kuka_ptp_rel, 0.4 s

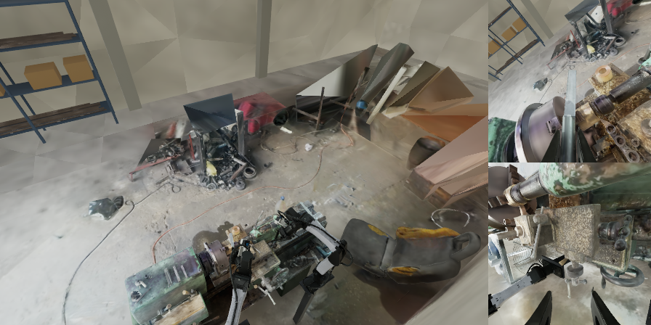R joints 16 80 90 -76 -35 31, 253 -136 433, 16 65 -74, -6 -74 -67, 37. L joints -45 65 73 -33 -33 17, 304 138 500, 92 -15 -36, -32 -81 -49, 14. Camera -287 427 1765, 63 -38 -68, -51 -86 0

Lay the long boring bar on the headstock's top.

R: PTP_REL {A1 -3.01, A2 -8.10, A3 -12.40, A4 1.70, A5 1.05, A6 -9.59}
R: GRIP(37.1)
L: PTP_REL {A1 14.23, A2 -1.96, A3 0.92, A4 -0.08, A5 10.89, A6 0.77}
L: GRIP(0.0)
